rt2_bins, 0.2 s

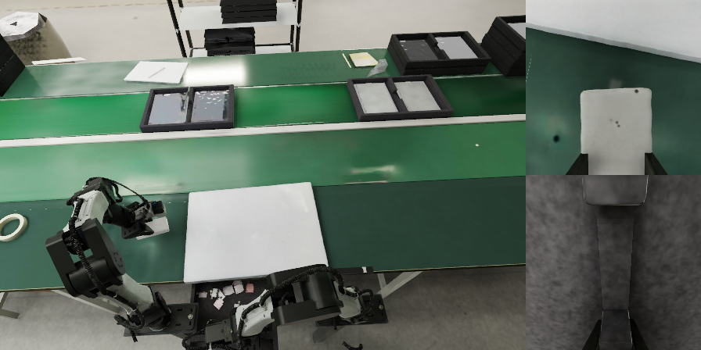R -48 22 -72, 0 -2 -100, 100 0 0, 18. L 267 337 86, 12 -38 -92, -97 -26 -2, 39. Camera -149 -43 958, 57 0 -82, -4 -100 -3

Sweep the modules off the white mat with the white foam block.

0 128 128 128 128 128 128 255 128 128 128 129 127 128 255
